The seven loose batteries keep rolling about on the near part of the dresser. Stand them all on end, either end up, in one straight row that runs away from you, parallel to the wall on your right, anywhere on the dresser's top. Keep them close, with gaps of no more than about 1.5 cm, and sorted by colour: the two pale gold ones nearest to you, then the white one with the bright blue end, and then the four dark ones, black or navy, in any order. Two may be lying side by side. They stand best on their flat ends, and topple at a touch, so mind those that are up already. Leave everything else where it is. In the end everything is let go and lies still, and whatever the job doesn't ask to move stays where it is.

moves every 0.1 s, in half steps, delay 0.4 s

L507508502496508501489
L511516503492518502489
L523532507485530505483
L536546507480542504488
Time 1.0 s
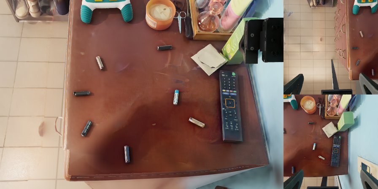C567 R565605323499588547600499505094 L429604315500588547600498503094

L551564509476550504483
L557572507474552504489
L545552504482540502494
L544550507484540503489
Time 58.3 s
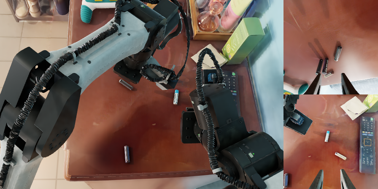C567 R541650306498581558600499504029 L503665338489598515454508411034

L481536479487510519500
L480536477485510518500
L479536475485508518500
L481536474484508516500
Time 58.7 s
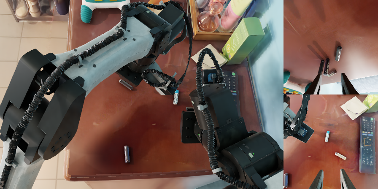C567 R541650306498581558600499504029 L503666338485597519447508416034

L482532476486506515500
L483522478487504512500
L486510481490502509500
L490502488495502504500
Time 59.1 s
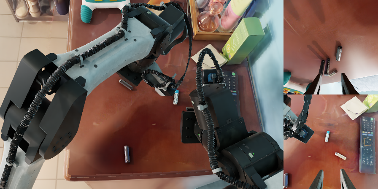C567 R541650306498581558600499504029 L503667338483597518445506417034

L494498494
L497498497
L500494500
L503492503
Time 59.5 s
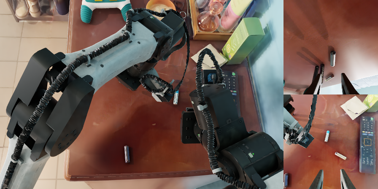C567 R541650305498581558600499504029 L501670336479597514443500418034

L503492503
L503492503
L503492501
L503492501
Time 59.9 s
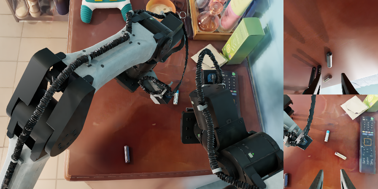C567 R542650305498581558600499504029 L500671335478597513442498418034

L503492501
L503492501
L506504500503498501500
L508516499
L508528499505498503500
L507536502506498504500
L506540504506496504500
L507532510507494502500
L506534511507494502500
L503540510506494504500
L502542508504496505500
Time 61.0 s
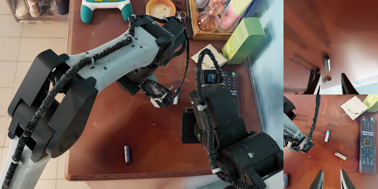C567 R541650305498581558600499504029 L501672333477596513441497419034

L504546507503496503500
L502550506503496503500
L502546506503496503500
L504538507503496503500
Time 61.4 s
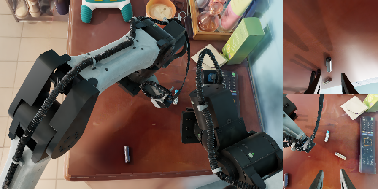C567 R541650306498581558600499504029 L501673334477596515441499419034

L504534507503496503500
L504530507
L504530505
L502530506
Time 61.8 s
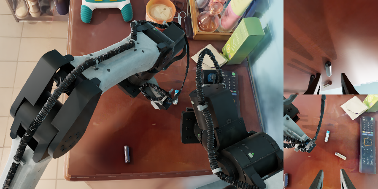C567 R541650306498581558600499504029 L501676334476596516441499419034

L504526505
L501514504
L501504504
hold
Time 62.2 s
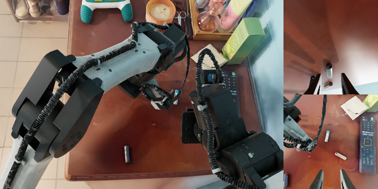C567 R541650306498581558600499504029 L501677334475596516442499419034

hold
hold
hold
L497498499
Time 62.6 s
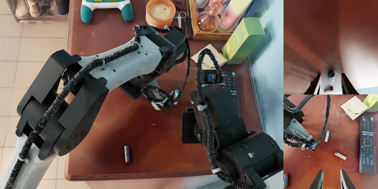C567 R541650306498581558600499504029 L502679335475595517443499418034

L497496499
L499496498498500501466
L499496498498500501466
L499496498498500501487
L499496498498500501491
L499496498498500501491
L499496498498500501491
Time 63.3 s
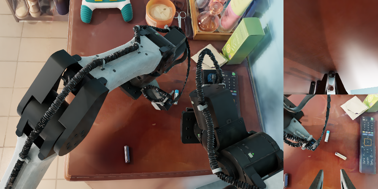C567 R541650306498581558600499504029 L502679335475595517443499418011

L499480498497500497491
L499464498494500496491
L499460498489498487491
L503458497484498478491
L497458490476496466491
L494450489473494456491
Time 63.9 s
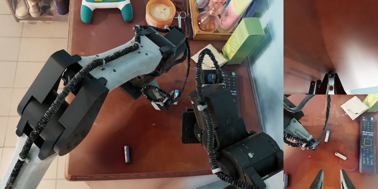C567 R541650306498581558600499504029 L502679335474595517443499418010

L496438487473494448491
L500428479473494443491
L501428470473494441491
L501432464473492441491
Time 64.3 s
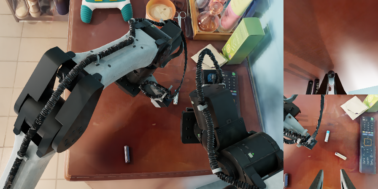C567 R541650306498581558600499504029 L501678334480598508446496416010

L500438462473490441491
L500436462477488440491
L502434466480484437491
L504432472484480436491
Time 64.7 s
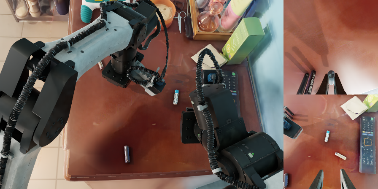C567 R541650306498581558600499504029 L497673334502600495452496412009

L508430480490478436491
L510432486494474437491
L513432488499470437491
L512430490501466439491
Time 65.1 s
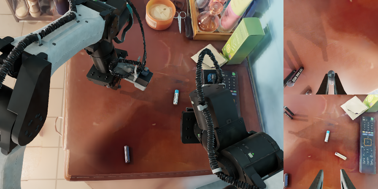C567 R541650306498581558600499504029 L493670329524595481462491408010

L510430497506462439491
L509428501508460441491
L508428504513458443491
L506426506516456445491
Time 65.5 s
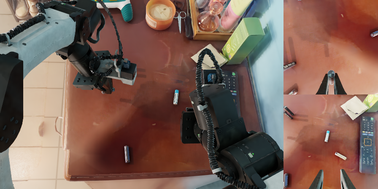C567 R541650306498581558600499504029 L490667324547586479475490404010

L504424507519456448491
L504422511520454450491
L502422514523452453491
L499422515524452457491
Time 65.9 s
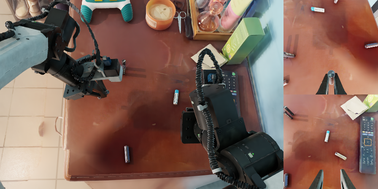C567 R541650306498581558600499504029 L487664320565575489495490401010

L497420516527452460491
L493418519530450461491
L505422528531450465491
L515424539532448469491
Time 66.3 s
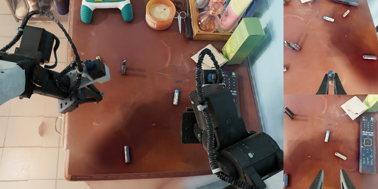C567 R541650306498581558600499504029 L485661317576565509520491402010

L523432553532446475491
L528436554534444476491
L523442558535440478491
L517442560538436480491
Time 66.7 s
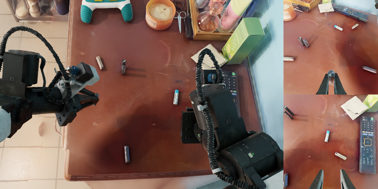C567 R541650306498581558600499504029 L484657315577555532544491410010

L514440565540434481491
L511444566538432481491
L506456563536430482491
L502458558536428482491
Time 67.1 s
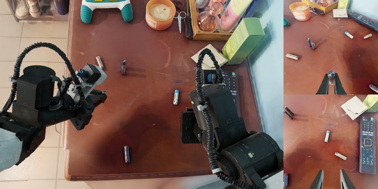C567 R541650306498581558600499504029 L489659317568552551563493423010

L499458555536432480491
L497456556536434480491
L499448557535444478491
L508440558534454476491
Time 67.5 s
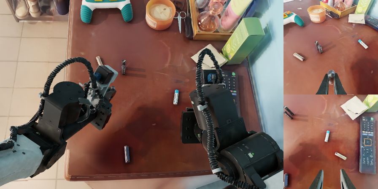C567 R541650306498581558600499504029 L494663323549549573583500444010

L514432556534466474491
L518436549529478474491
L520444542526486477491
L523448539524492478491
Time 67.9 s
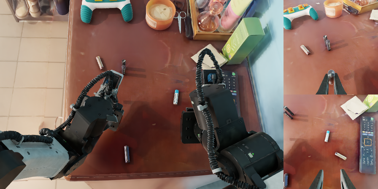C567 R541650306498581558600499504029 L494669325529548583593506463010

L524450536522494478491
L526450536522496478491
L524450534522496478491
L522452535522496478491
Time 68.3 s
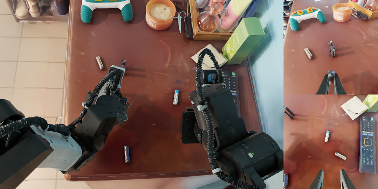C567 R541650306498581558600499504029 L495670330521544587596507473010

L519452534523496480491
L519452532523498480491
L519450532523498480491
L516454531521498481491
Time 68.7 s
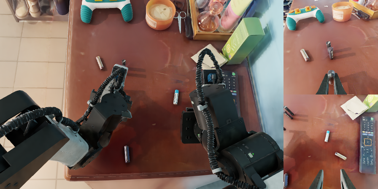C567 R541650306498581558600499504029 L497673332521543588596506474010

L515456527520498483491
L512460524518498484491
L509464522516498484491
L507464521515498487491
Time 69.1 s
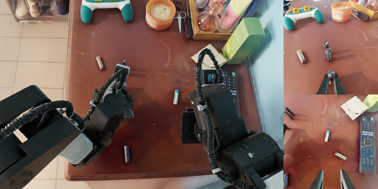C567 R541650306498581558600499504029 L499674334522541589596505474010

L505464517513500488491
L503464516513500488491
L503466516513500488491
L505466515513500488491
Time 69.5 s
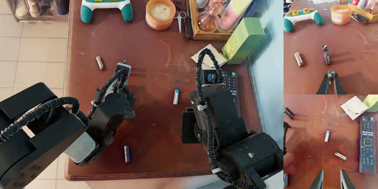C567 R541650306498581558600499504029 L500674336522539590597504474010

L504466513512500490491
L506466513512500490491
L507466510512502490491
L509468508510502491491
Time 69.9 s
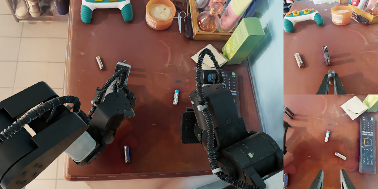C567 R541650306498581558600499504029 L500674336522538590597503475010

L508474506508502493491
L505482503505500496491
L504486501
L503490501
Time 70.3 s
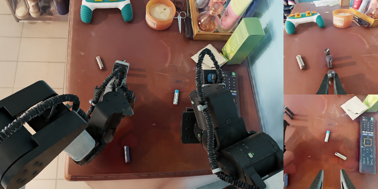C567 R541650306498581558600499504029 L499673337522535591597502476010

L502492499
L504492499
L502492499
L503492501
